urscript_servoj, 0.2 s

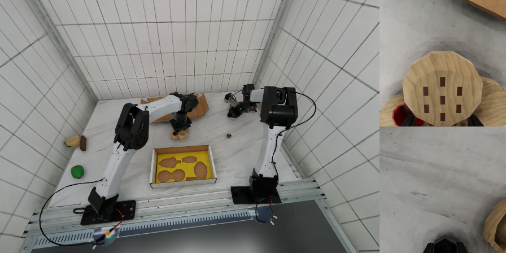R joints -6 123 85 -31 -23 -43, 483 -334 19, 41 32 -85, 60 -80 -1, 20. L joints -43 137 120 -68 -11 -67, 374 -3 36, 19 10 -98, 41 -91 -1, 44. Camera -164 -1 675, 66 -7 -75, -11 -99 0
servoj([-0.0973, 2.1391, 1.4920, -0.5412, -0.4022, -0.7536]) # right
rq_move(201) # right
servoj([-0.7569, 2.3968, 2.0893, -1.1903, -0.1994, -1.1766]) # left
rq_move(133) # left

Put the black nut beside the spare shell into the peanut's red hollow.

rq_move(221) # right
servoj([-0.7571, 2.4135, 2.1306, -1.2223, -0.1957, -1.1764]) # left
rq_move(130) # left
